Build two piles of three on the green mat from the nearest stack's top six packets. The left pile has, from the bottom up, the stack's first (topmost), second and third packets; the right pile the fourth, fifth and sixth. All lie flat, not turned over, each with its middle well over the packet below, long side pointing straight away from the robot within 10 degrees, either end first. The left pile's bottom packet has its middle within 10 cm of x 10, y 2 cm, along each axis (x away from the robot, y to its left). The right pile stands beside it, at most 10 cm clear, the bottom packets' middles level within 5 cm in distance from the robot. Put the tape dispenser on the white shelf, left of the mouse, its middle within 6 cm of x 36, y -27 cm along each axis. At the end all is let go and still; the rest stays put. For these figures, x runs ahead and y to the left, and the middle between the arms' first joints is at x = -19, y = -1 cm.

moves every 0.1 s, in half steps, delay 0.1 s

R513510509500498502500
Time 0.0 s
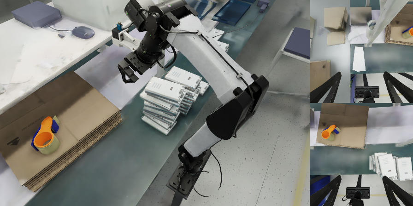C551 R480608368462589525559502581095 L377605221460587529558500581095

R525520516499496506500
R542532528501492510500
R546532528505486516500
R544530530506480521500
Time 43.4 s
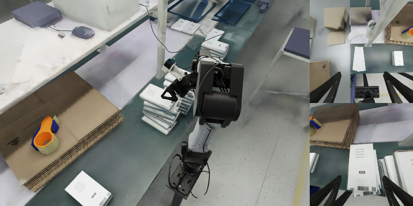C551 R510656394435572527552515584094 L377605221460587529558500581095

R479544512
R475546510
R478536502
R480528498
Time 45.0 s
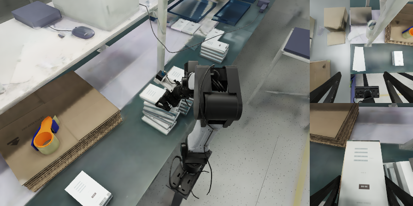C551 R504669394439571534550501586094 L377605221460587529558500581095

R504502498503502494500
R502502498
hold
hold
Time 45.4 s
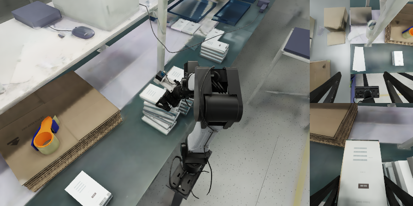C551 R505669395441572536551499586094 L377605221460587529558500581095

hold
hold
hold
R500500500500500500494
R500500500500500500494
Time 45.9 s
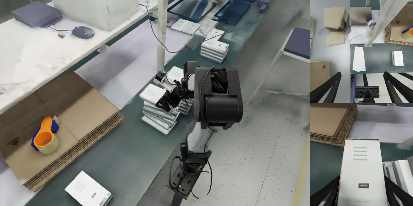C551 R505669394442573537551498586093 L377605221460587529558500581095

R500500500500500500488
R500500500500500500488
R500500500500500500488
R500500500500500500488
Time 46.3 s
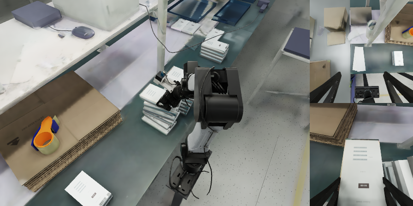C551 R505669394442573537552498586084 L377605221460587529558500581095

R500500500500500500494
R500500500500500500494
R502490498500500500494
R504482496500500500504
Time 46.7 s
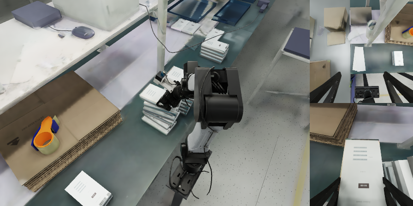C551 R505669394442573537552498586084 L377605221460587529558500581095

R507470495
R508458497
R508460505
R505466510506498503500
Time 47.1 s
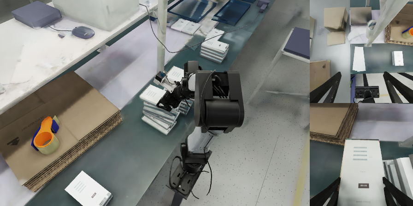C551 R505668392442574535552500586084 L377605221460587529558500581095

R503476512506498503500
R503480512506498503500
R503480514508498503500
R503478516508498503500
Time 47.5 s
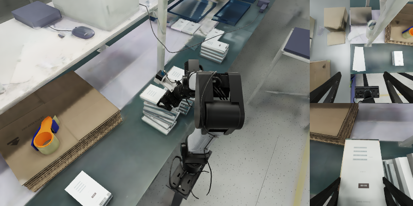C551 R505666392443574534552501586084 L377605221460587529558500581095

R501480514508498503500
R497484510506498503500
R496492504
R496494500
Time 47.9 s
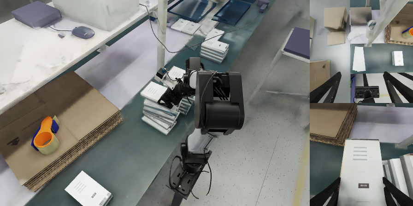C551 R506664393443574536552498586084 L377605221460587529558500581095

R496496500
hold
hold
hold
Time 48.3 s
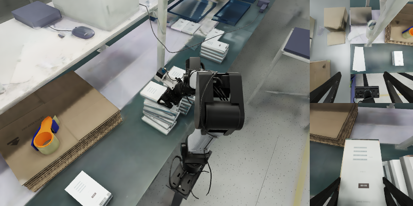C551 R506664393442573536551498586084 L377605221460587529558500581095

hold
R489500487
R476500472
R462502450
R452512432496504500500
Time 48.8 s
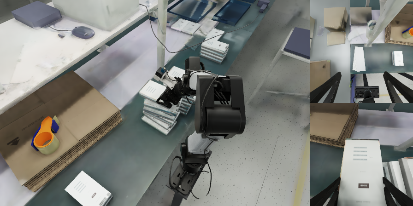C551 R504662392441571538550496586084 L377605221460587529558500581095

R452520428494508499500
R456520432494512497500
R459520440494514495500
R461520444494516495500
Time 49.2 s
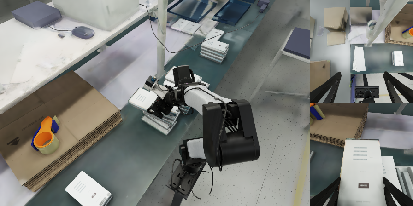C551 R495661380438570535547497588084 L377605221460587529558500581095

R465522447494518495500
R466524449496520496500
R468526451498522496500
R468526455498524496500
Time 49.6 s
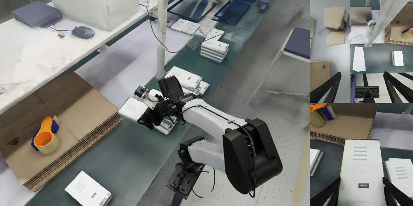C551 R484662366437571532545499589084 L377605221460587529558500581095

R469526459500526496500
R471524465502528496500
R471522467506530499500
R468520471508530501500
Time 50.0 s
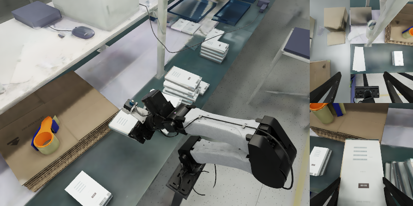C551 R477666353438573529544501590084 L377605221460587529558500581095

R466518473510532503500
R462516475510532503500
R460512476512532505500
R458508476511532507500
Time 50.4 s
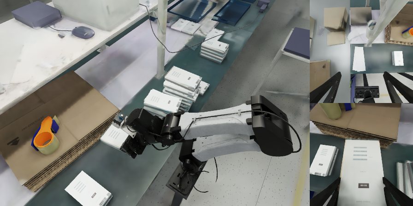C551 R470671340441576528544500590084 L377605221460587529558500581095

R450496478513532513500
R440488477515532517500
R434484474514530521500
R436486470514528519500
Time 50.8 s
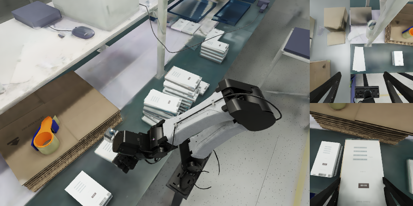C551 R464675330445578530546498589084 L377605221460587529558500581095

R439490468512528519500
R441492467512526519500
R441496465513524517500
R443498463515524515500
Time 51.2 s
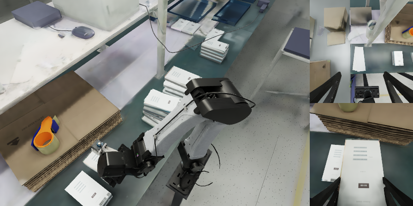C551 R455677319445577532550499587084 L377605221460587529558500581095

R443498463515522515500
R447500463515522513500
R455506466517520512500
R459512466517518510500
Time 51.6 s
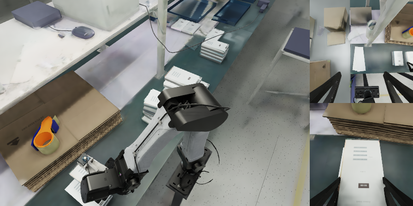C551 R447678309444576533552502585084 L377605221460587529558500581095

R466526477519516508500
R473534492519516508500
R483532507522514506500
R490530519519512508500
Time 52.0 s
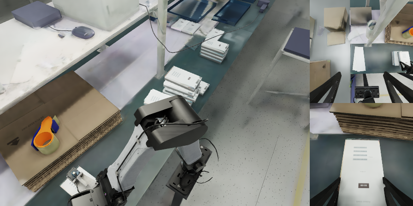C551 R439684299445576534554502584084 L377605221460587529558500581095

R490524523519512512500
R492522525519510512500
R494520528519510512500
R497516530519510510500
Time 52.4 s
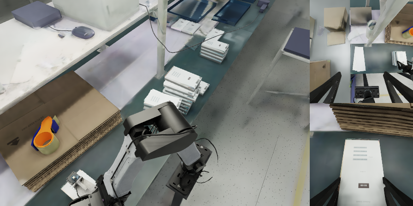C551 R438689298446576534555502583084 L377605221460587529558500581095

R500514528517508510500
R506516527517506508500
R508518525516506505500
R512522523516504501500
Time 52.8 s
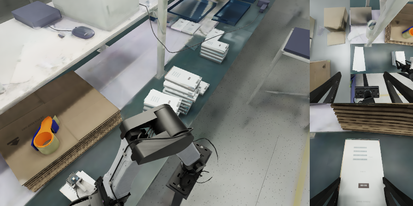C551 R437690298444576533555504583084 L377605221460587529558500581095

R512520523516504501500
R514516525516504501500
R514514525518504502500
R514512527518504500500
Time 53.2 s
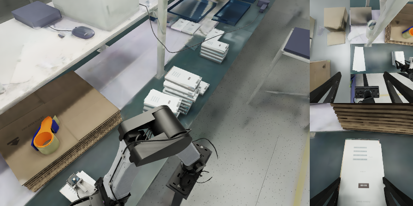C551 R437691297443576533555505583084 L377605221460587529558500581095

R514512527518504500500
R514512527518504500500
R512510525518506502500
R512506525516506501500
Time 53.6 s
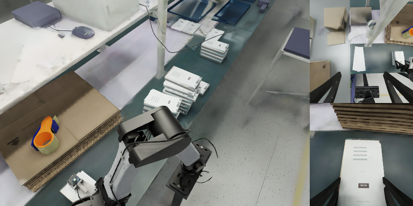C551 R437692298443575533554504584084 L377605221460587529558500581095

R512504523512506499500
R510500519508504499500
R505498512506504501500
R499496506
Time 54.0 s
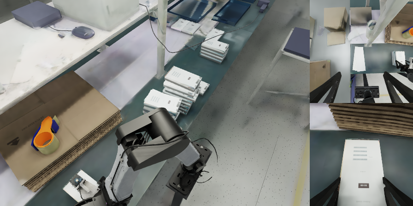C551 R439693300444573538555499583084 L377605221460587529558500581095

R498496504
R496496500
R494496497
R494496497
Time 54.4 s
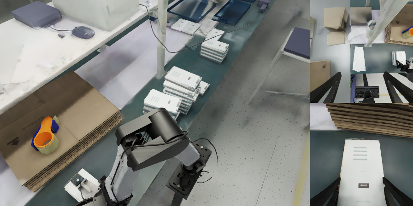C551 R439693301444573540556497583084 L377605221460587529558500581095

R494496497
R494496495
R494496495
R494496495
R494496497
R494496497498500502514
R496496498498500502511
R496498496498500500508
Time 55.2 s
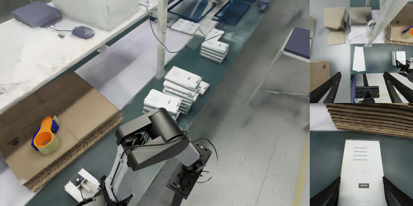C551 R439693301444572540557498582090 L377605221460587529558500581095

R502502496
R504504498
R506506499
R508506501
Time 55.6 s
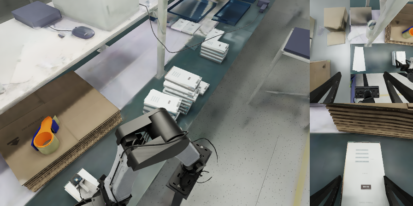C551 R438692301443571540557499582093 L377605221460587529558500581095

R510506501498498498500
R506496499496498500500
R504488496496498502500
R502476496493498505500
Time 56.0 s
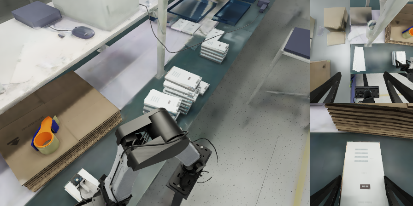C551 R438692301443572540557499582093 L377605221460587529558500581095

R502466496493498507500
R504460498491498509500
R504456498491498511500
R510440503493498507500
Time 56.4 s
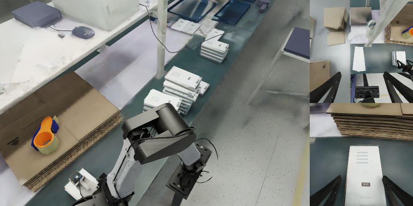C551 R438687300440570538557504582093 L377605221460587529558500581095

R513422507496498504500
R530408527
R548404546501496494500
R559422561501494488500
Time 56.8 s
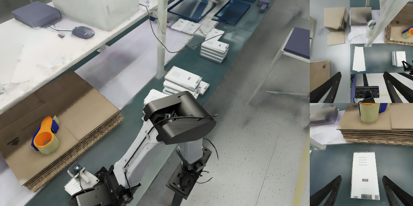C551 R439673302436568536557510582093 L377605221460587529558500581095

R567446564506492478500
R569474560506488472500
R571488558507486470500
R573496561506486472500
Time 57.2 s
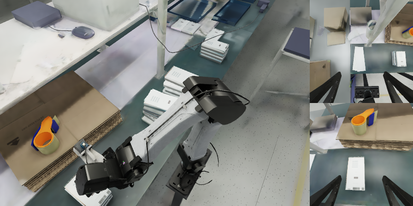C551 R446660312437569536557509582093 L377605221460587529558500581095

R571496558504486474500
R569502556504484476500
R569506556504484476500
R568512554502484476500
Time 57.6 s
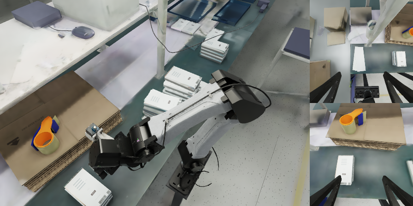C551 R455657324443573536557504582093 L377605221460587529558500581095

R566514554502482476500
R564516552502482478500
R564518550502480478500
R562518548500478478500
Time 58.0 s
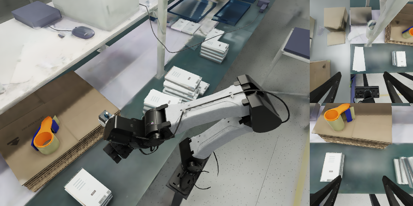C551 R465656335448577537556498583093 L377605221460587529558500581095

R560518545500478480500
R558518543498476480500
R555516539498474480500
R553516539498474482500
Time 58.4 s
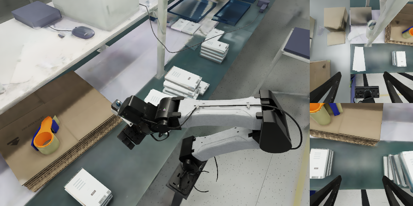C551 R475656347455581538556493583093 L377605221460587529558500581095

R549514538497472484500
R547510538497472486500
R543508538497470486500
R539502540499468488500
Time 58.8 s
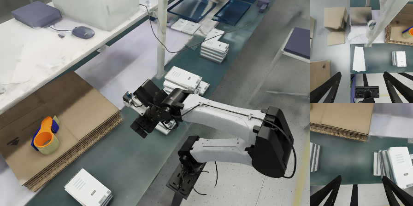C551 R486658358462585537554488583093 L377605221460587529558500581095

R534496545499470490500
R532492549501470494500
R530492549501470494500
R530492551503470494500
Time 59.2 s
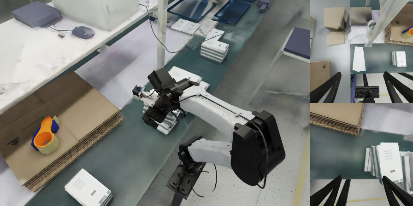C551 R496659367469589534550485585093 L377605221460587529558500581095

R530492551503470494500
R531492553503472494500
R529494553502474496500
R513494535502476498500
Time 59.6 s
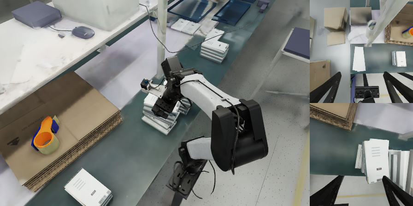C551 R505659377473591532545482588093 L377605221460587529558500581095

R509498531502478502500
R506498529502482504500
R509500533501486506500
R503498530503488506500
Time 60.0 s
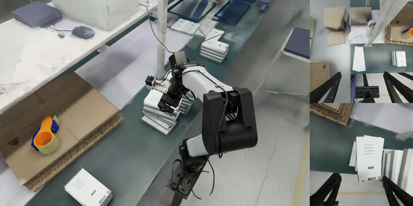C551 R509660383475592530540481590093 L377605221460587529558500581095

R496500528503488508500
R490502523505488508500
R488504521505490508500
R488504521505490508500
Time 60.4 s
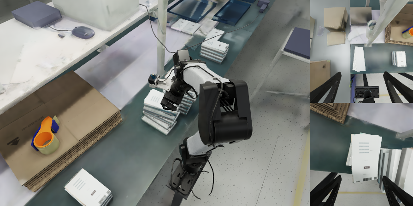C551 R512661386475592530538481591093 L377605221460587529558500581094

R488506519503492508500
R490508517501492508500
R489504515503494508500
R487500513503494510500
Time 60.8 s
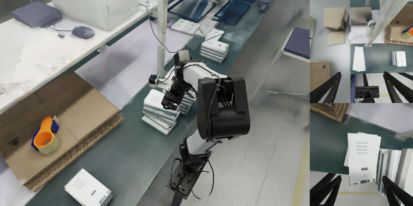C551 R512663388475592529537481591093 L377605221460587529558500581095

R485496509503494510500
R485498507501492508500
R486496505501492508500
R486496505501492508500
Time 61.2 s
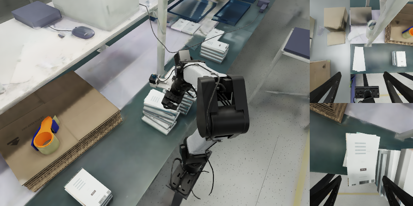C551 R512664389475592530537481591093 L377605221460587529558500581095

R488494505503494508500
R492496503503496506500
R494498501
hold
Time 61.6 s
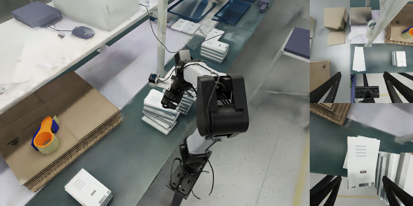C551 R511663390471591530535481592094 L377605221460587529558500581094

hold
hold
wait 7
R496520502
R488538505
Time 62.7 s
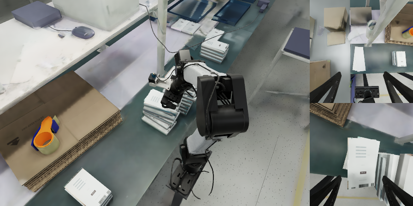C551 R510663390470590530535481592094 L377605221460587529558500581095

R483544509
R479544512
R486532523
R493522530
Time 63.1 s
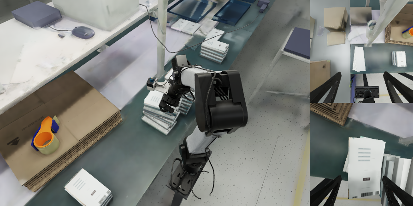C551 R508669390469591529534482592094 L377605221460587529558500581095

R499518530500504498500
R504514528
R504514524492504501500
R504510522488504503500
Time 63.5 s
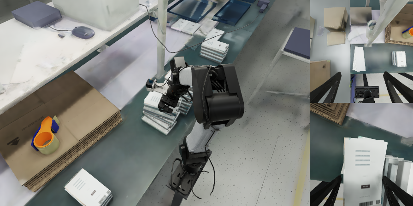C551 R507673392469591528534483592094 L377605221460587529558500581095

R502510518485502507500
R500512504481500508500
R496514498479500510500
R494512495481500508500
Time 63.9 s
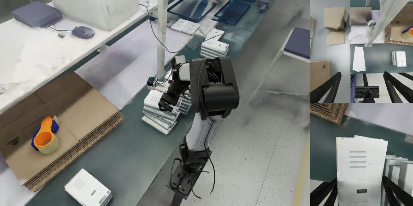C551 R508675394468592523536489593094 L377605221460587529558500581095

R495506493485498507500
R496502496490498505500
R496500498494498503500
hold
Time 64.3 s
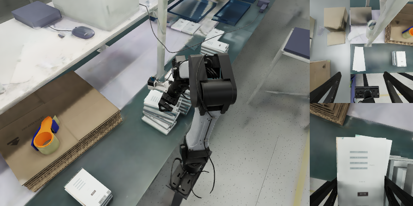C551 R508676394466592517537496593094 L377605221460587529558500581094

hold
hold
hold
hold
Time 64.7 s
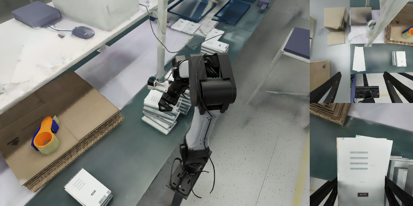C551 R507676394465592516536498593094 L377605221460587529558500581094

hold
R502500500500500500494
R502500500500500500494
R502500500500500500488
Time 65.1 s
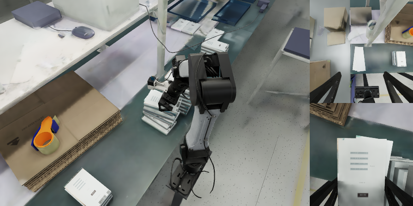C551 R507676394464592515536498593090 L377605221460587529558500581094

R500500500500500500488
R500500500500500498488
R500500502500500498488
R500500502500500498494
